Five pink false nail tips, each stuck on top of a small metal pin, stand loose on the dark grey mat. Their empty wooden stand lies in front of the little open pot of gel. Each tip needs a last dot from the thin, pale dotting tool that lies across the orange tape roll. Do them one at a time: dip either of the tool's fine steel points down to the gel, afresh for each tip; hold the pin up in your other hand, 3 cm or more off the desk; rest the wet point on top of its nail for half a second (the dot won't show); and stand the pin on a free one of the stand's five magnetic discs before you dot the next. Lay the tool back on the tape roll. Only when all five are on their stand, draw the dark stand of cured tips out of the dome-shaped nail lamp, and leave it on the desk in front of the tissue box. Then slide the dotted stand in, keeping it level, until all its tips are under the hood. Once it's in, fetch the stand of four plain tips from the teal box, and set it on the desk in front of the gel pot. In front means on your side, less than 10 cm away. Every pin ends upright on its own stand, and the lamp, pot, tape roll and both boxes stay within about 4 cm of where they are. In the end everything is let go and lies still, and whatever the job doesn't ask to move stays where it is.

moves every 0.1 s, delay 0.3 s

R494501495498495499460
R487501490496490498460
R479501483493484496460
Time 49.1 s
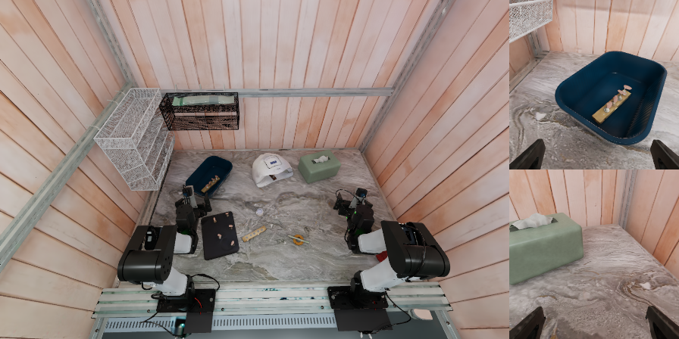C550 R607691373523523594597500476092 L435690373491523597599495510092

R474499480492479495477
R470503478490476494486
R468510476487475494500
R465516474485474493500
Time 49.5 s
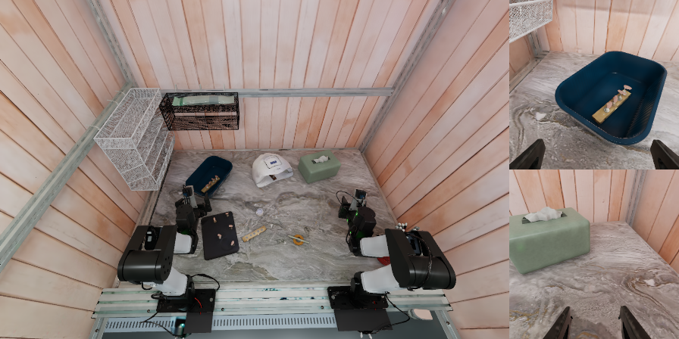C550 R603690369516526595599498484038 L435690373491523597599495510092

R465518472484473493500
R465519471484473494500
R466517471484473494500
R465513472485473494500
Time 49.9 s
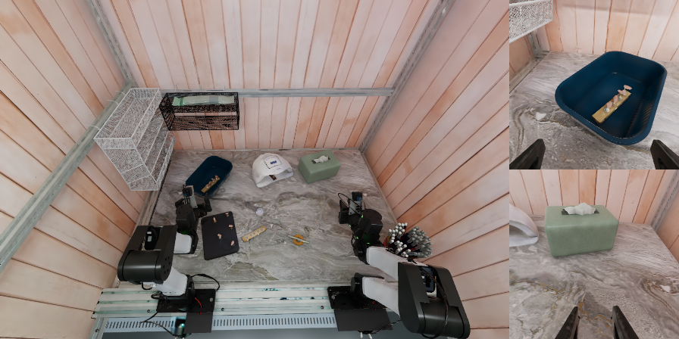C550 R595688363496531595599491507030 L435690373491523597599495510092

R466508473486473494500
R466505473487473494500
R466505472487473494500
R466507470488473495500
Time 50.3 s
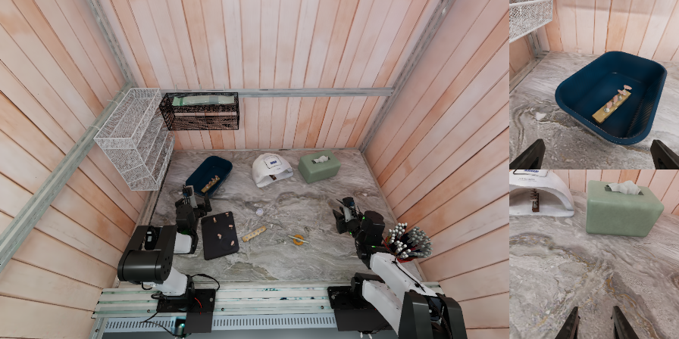C550 R586692355477545586594488532030 L435690373491523597599495510092

R464507469488472495500
R465508469489472495500
R465508470490472495500
R467510470490473495500
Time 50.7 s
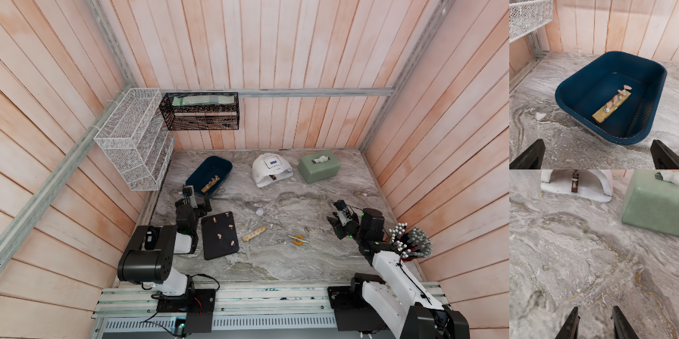C550 R577695347459558571582489556030 L435690373491523597599495510092

R468512470490474496500
R477507478493480497500
R480506481494483498500
R482504484495484499500
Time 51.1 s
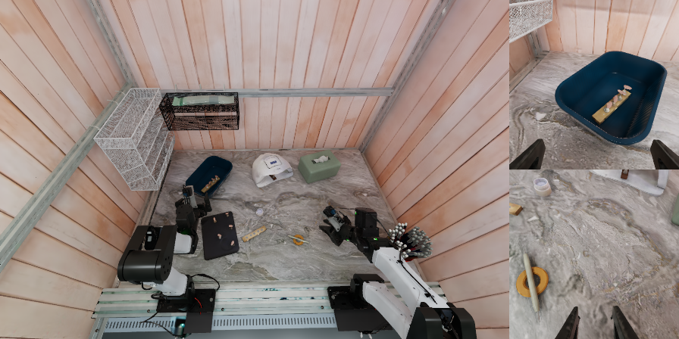C550 R568698339447567552564491576030 L435690373491523597599495510092

R481502486496484499500
R483501488496486500500
R485499489497488500500
R487498491498490501500
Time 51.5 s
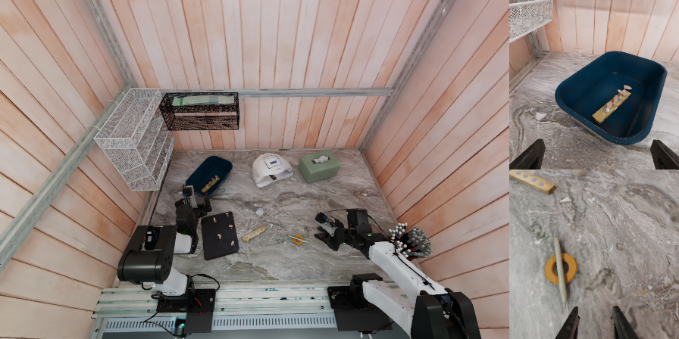C550 R563703334443573538552496586030 L435690373491523597599495510092

R487497492498491501500
R488498492498492501500
R488497492498492501500
R489497493498492501500
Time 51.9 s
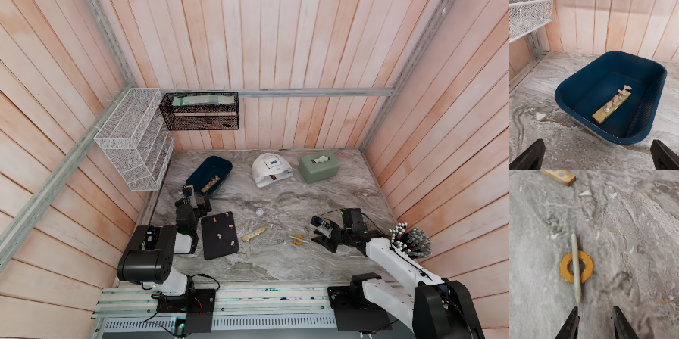C550 R560705331441575531544498590030 L435690373491523597599495510092

R491497495498494501500
R493495497499495502500
R495494498499497502500
R495493498500497502500
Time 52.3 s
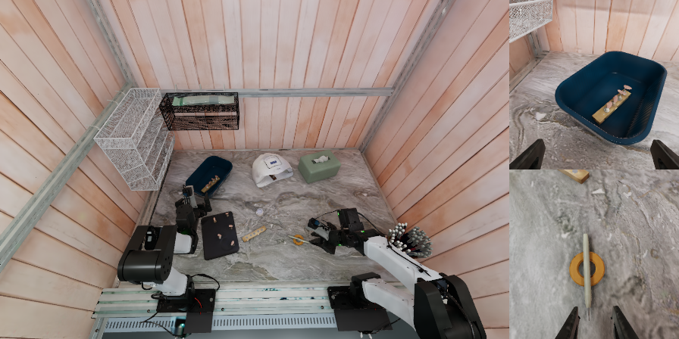C550 R558706329441576526539499592030 L435690373491523597599495510092

R495493498499497502500
R495493498499497502500
R495494498500497502500
R497497497
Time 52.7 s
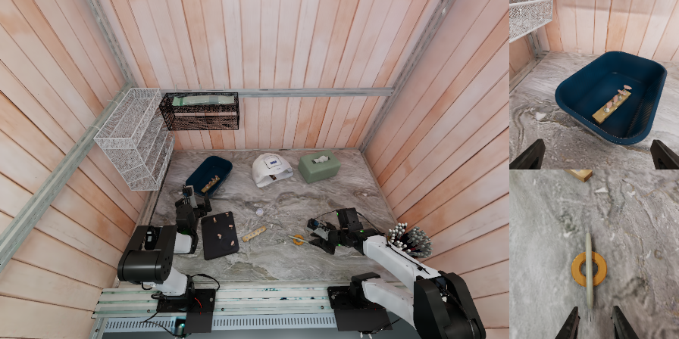C550 R558706329440576525538499592030 L435690373491523597599495510092

R498500497
hold
hold
hold
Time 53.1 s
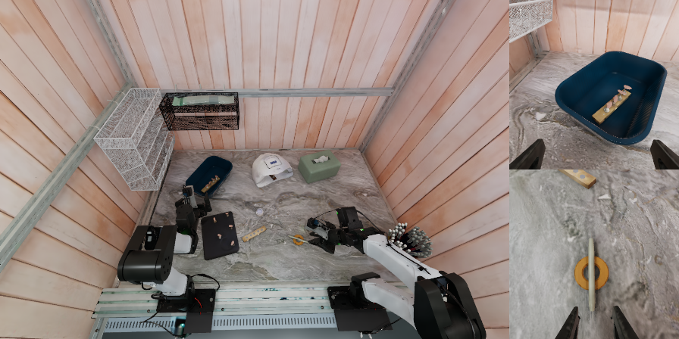C550 R557705329439575524536500593030 L435690373491523597599495510092

hold
R497507501
R494513502
R495513502
R497516502
R499515504
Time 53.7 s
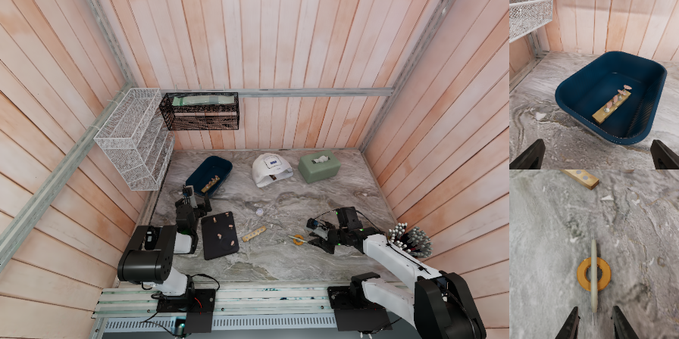C550 R555705329438575523534500594030 L435690373491523597599495510092

R499516504
R500515504500503499500
R500512504501503499500
R501512504501503499500
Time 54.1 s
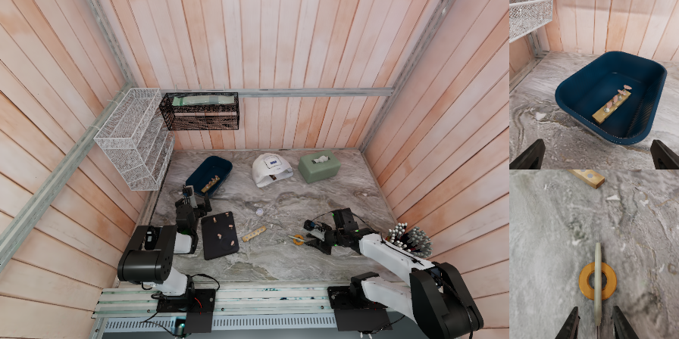C550 R554709328437575521533501594030 L435690373491523597599495510092

R502514503500503498500
R503515502500503498500
R504512501500503498500
R504509501501503498500
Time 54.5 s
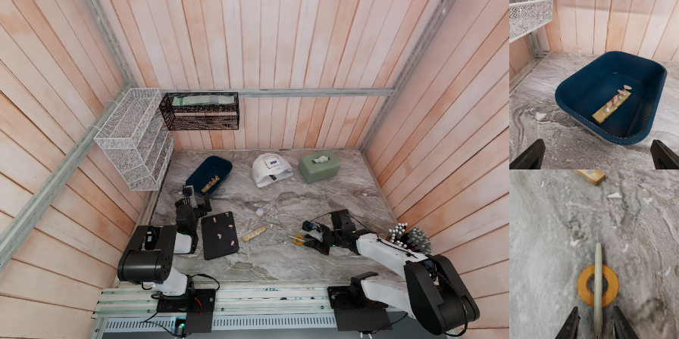C550 R553711329436574522533501594030 L435690373491523597599495510092

R504506502501503498500
R504506501500503498500
R505507500499503498500
R505507500499503498500
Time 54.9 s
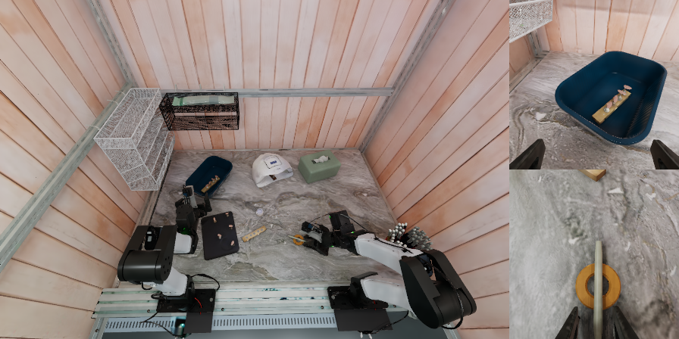C550 R552713329436574522533500594030 L435690373491523597599495510092

R504506500499503498500
R503504501
R502502501
hold
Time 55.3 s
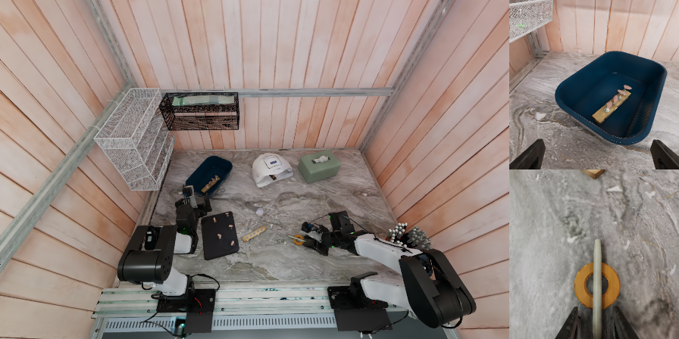C550 R553714329437574522534500594030 L435690373491523597599495510092

hold
hold
hold
hold
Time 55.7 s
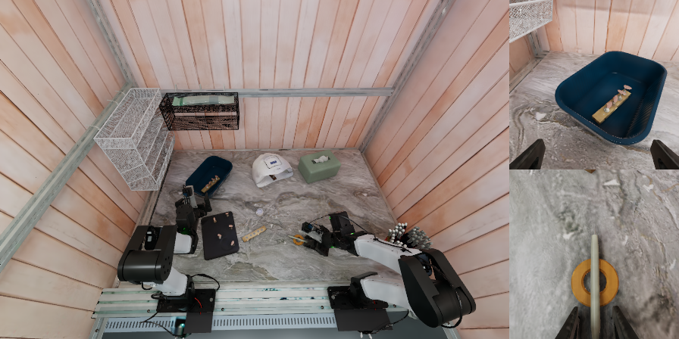C550 R554714329438575523535500593030 L435690373491523597599495510092

R500500500500500500471 L503501494499505501460
R500500500500500500471 L506502487498510502460
R500500500500500500489 L510503479497517503460
R500500500500500500494 L512501475498522504477
R500498500500500500494 L516502474497526505486
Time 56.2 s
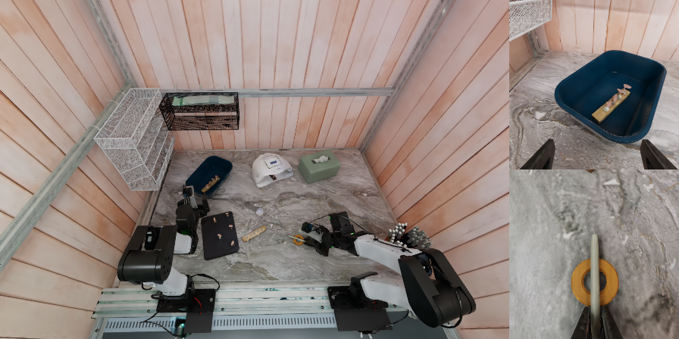C550 R554714329438575523536500593009 L436691372493524597599495509063

R500497500500500500494 L522505472496529505500
R500493500 L525507471495530505500
R500489500 L525509469495531505500
R499476501499501500494 L525513467494531504500
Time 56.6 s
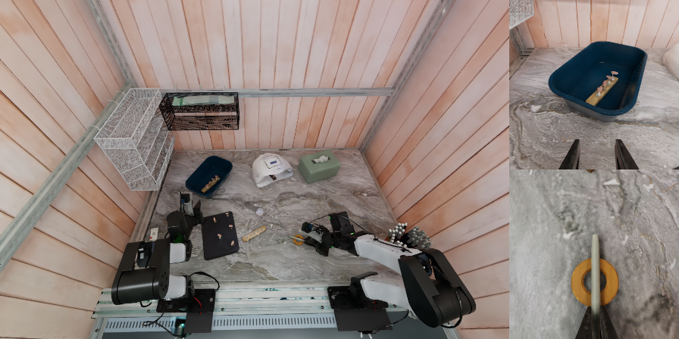C550 R554714329438575523536500593007 L437691363510527596599498490030

R497463504498502500494 L525514465494532504500
R490460509492505500494 L527516464493532503500
R485465508484509499494 L527515463494532503500
R483479505477512498494 L526514464495532503500
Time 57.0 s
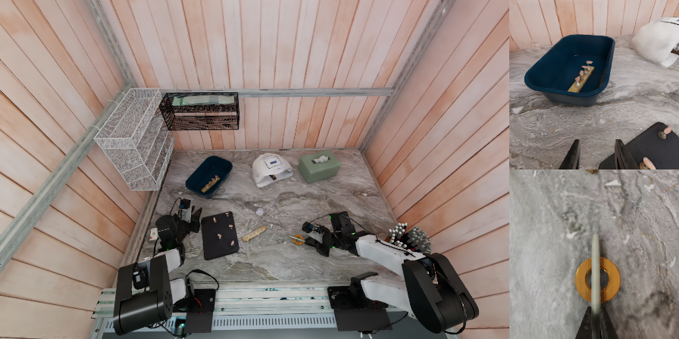C550 R554710330439575524536501593007 L441692355531531590594502466030

R484488504474515497494 L524510466497532503500
R485491505473516496494 L523510466498531502500
R484490507474517497494 L522512465497530501500
R483488509475517497494 L522514464496528500500
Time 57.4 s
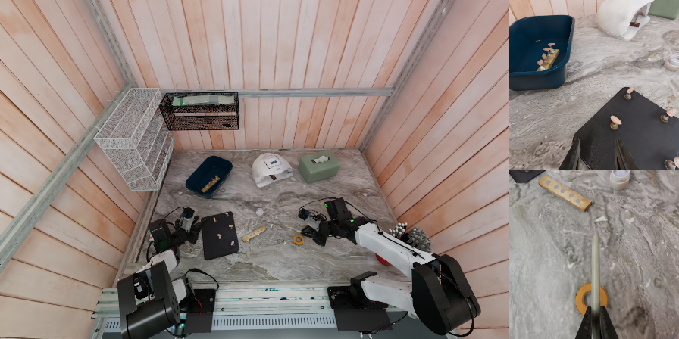C550 R547700334440578517543513589007 L446698346552540576582503443030

R483488509476517497494 L521513464497527499500
R483487508475517497494 L520510465499525498500
R483487508475516497494 L518507468499523498500
R482487507475516497494 L515499477501516497500
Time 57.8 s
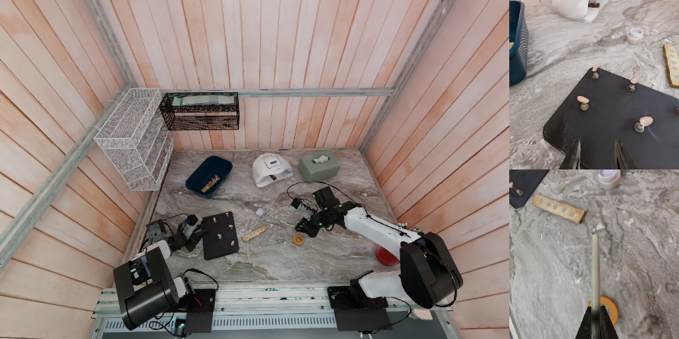C550 R541698338444583507557532576007 L450704337567547558564502423030

R481487505475515498494 L511494486502510496500
R480486503474515498494 L507492492501505496500
R480485503473515499494 L504492496500502495500
R479485503473515499494 L503492498500501495500
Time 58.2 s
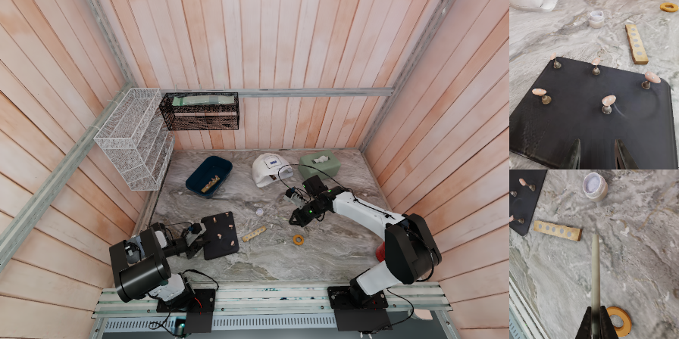C550 R536695343447585497569545557007 L453707330576548544549503413030

R479485501473515499494 L503492499499500495500
R479485500473515499494 L503493499499499495500
R479484500472515499494 L502494499499499495500
R479484501472515499494 L501496500499499497500
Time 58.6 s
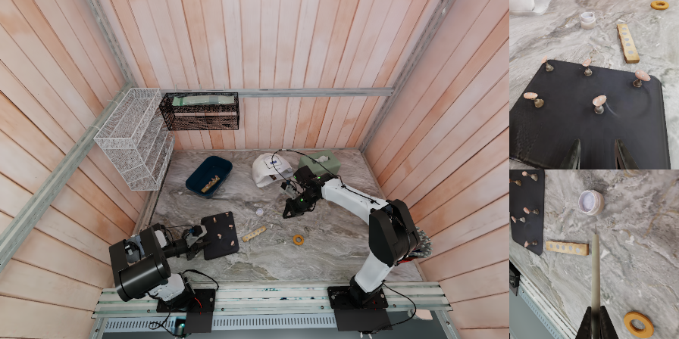C550 R529692348447584487577554535007 L454707329577548543547503412030

R479484501472514499494 L501498500
R479484499472514499494
R479484499472514499494
R480490498472513499494
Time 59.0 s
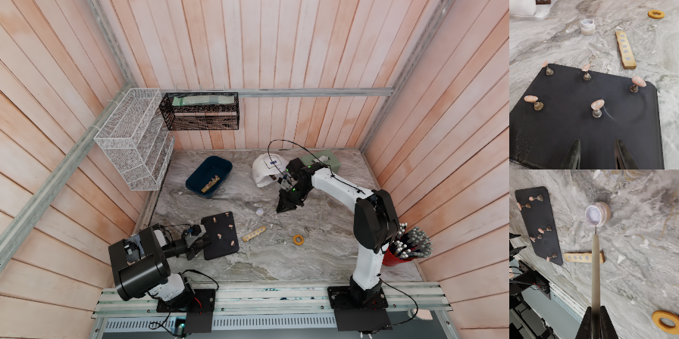C550 R523689352445580477581558510007 L454705329578545543548501412030

R483497497474512499494
R487501495478510499494
R492503492484506499494
R494501493490503500494
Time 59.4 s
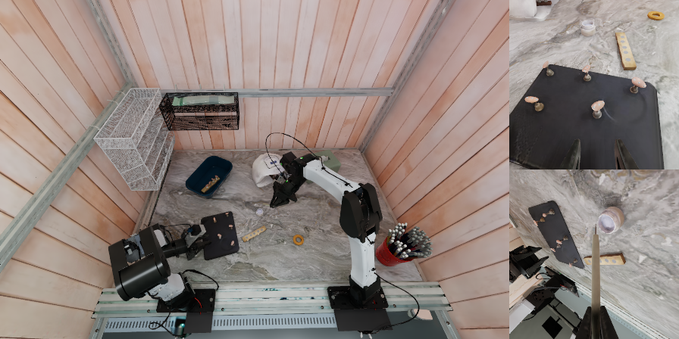C550 R517687356442576470581558489007 L454705329578545543548501412030

R495501494494501501494
R496503494496500501494
R496506495496499501494
R496509494496499501494
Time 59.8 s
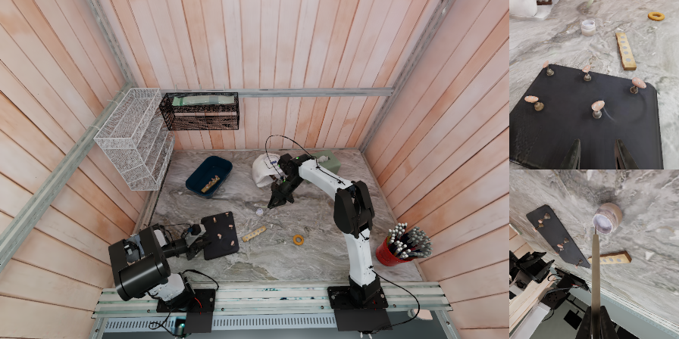C550 R515689356441572464581554476007 L454705329578545543548500412030

R497508494496499501494
R497506494496499501494
R497504494497499501494
R497503494497499501494
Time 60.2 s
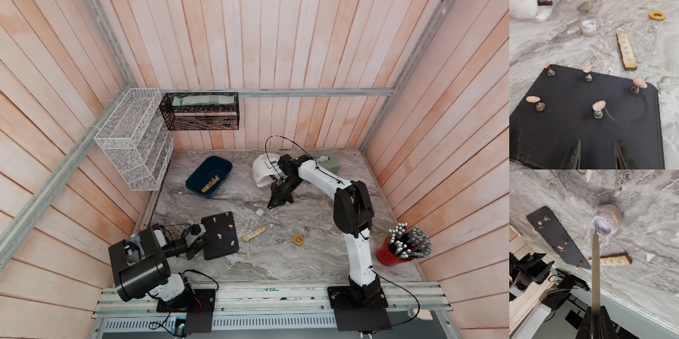C550 R515691356441572464580554475007 L454705330578545543548501412030

R497502494496499501494
R497500494497499501494
R498500495497499501494
R499500496
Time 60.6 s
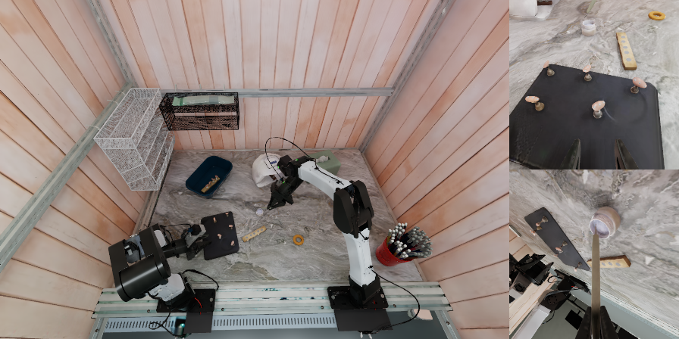C550 R515691356440572464580554475007 L454705329578545543548501412030

R500500497
R501500498
hold
hold
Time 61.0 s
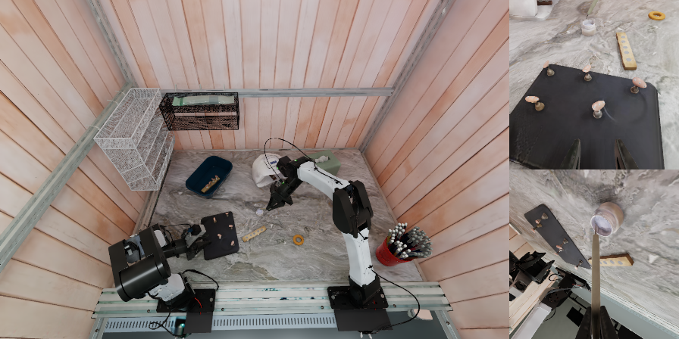C550 R514692355440571462580554474007 L454705329578545543548501412030

hold
hold
hold
R500503500 L506506503
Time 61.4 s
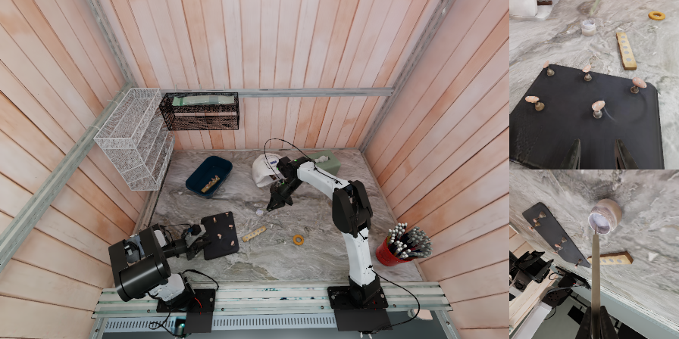C550 R514692354440570461580554474007 L454705329578545543548501412030

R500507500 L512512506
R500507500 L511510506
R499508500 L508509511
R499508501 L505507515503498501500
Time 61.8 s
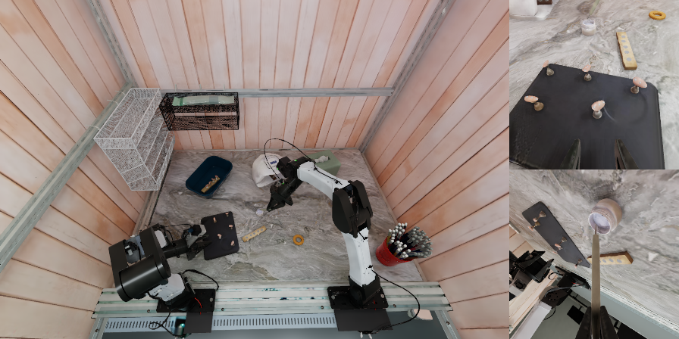C550 R514692354440570461580554474007 L456707329579545542547500412030

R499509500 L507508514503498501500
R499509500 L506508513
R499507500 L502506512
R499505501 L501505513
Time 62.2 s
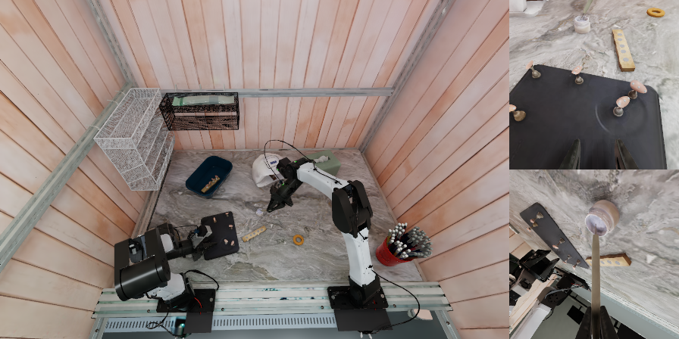C550 R515693354440570461580554474007 L460710330579545541547499412030

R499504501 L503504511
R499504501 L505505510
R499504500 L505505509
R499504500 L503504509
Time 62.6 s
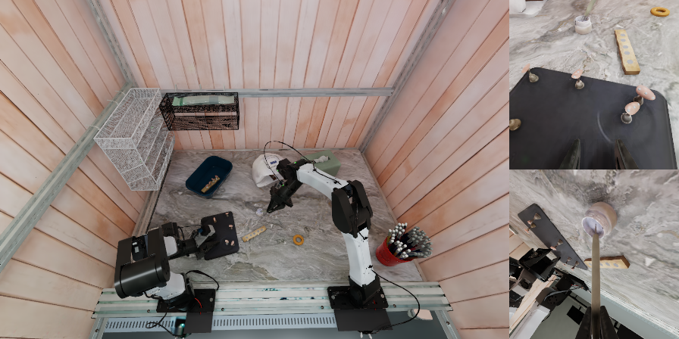C550 R515694354440570461580554474007 L462711332579545542547500412030

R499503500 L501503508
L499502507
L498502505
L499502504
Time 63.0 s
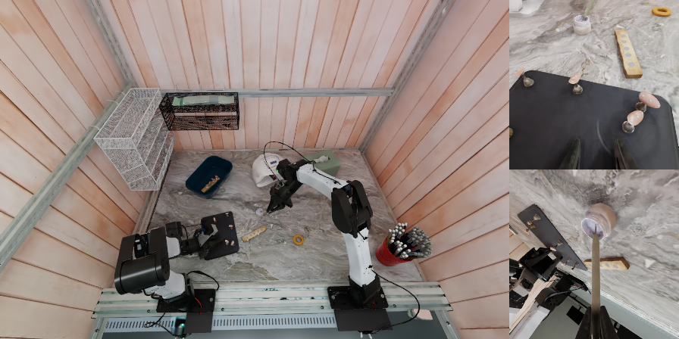C550 R514695354440570462580554474007 L464712333579545542547500412030

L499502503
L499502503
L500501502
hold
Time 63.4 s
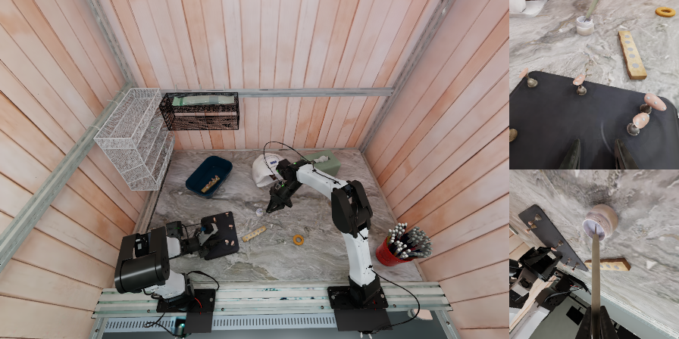C550 R514695354440570462580555475007 L464712334578545543548500412030

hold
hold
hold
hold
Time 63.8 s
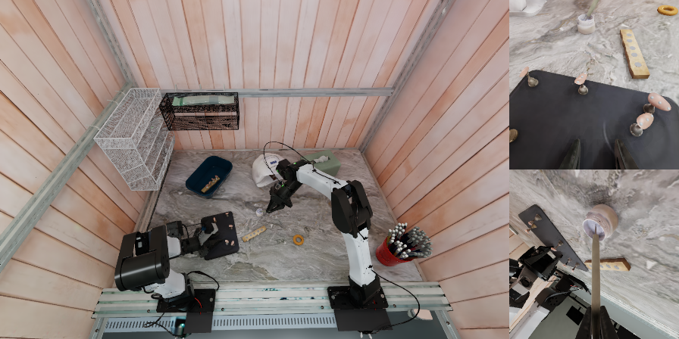C550 R514695354440570462580555475007 L464713334578545543548501413030

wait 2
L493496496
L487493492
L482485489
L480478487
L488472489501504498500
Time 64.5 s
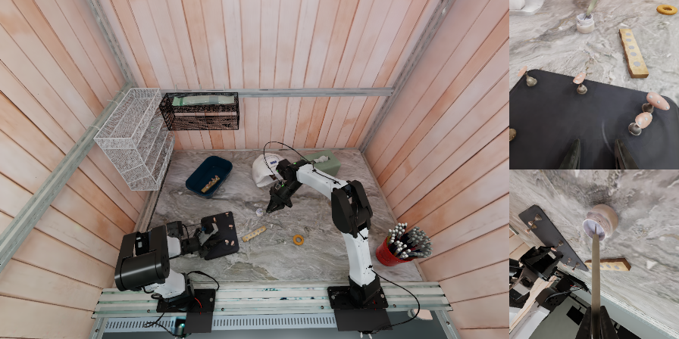C550 R514695354440570462580555474007 L462713333577546543549500413030

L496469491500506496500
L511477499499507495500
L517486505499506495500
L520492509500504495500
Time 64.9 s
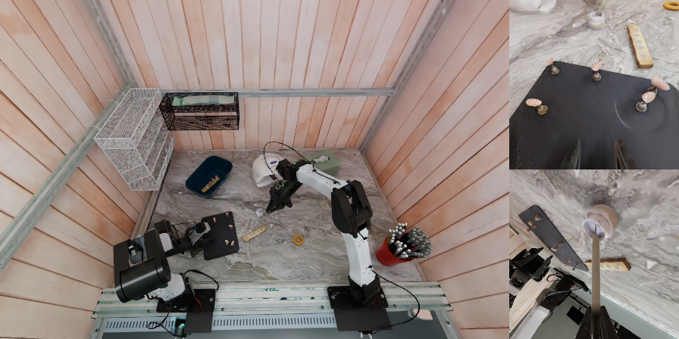C550 R514695354440570462580555474007 L455707333576548544549503413030

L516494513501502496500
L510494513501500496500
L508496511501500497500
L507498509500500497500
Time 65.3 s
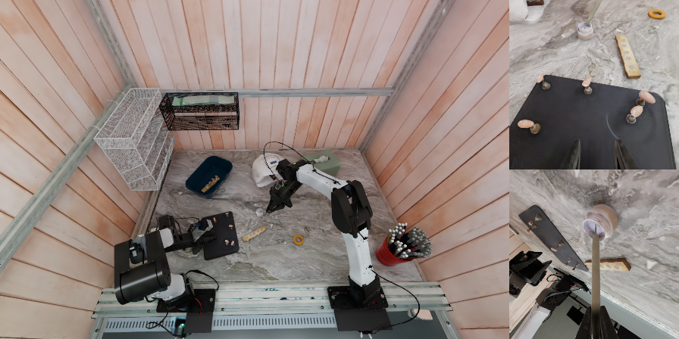C550 R514695354440570462580555474007 L460705334579548539543501410030

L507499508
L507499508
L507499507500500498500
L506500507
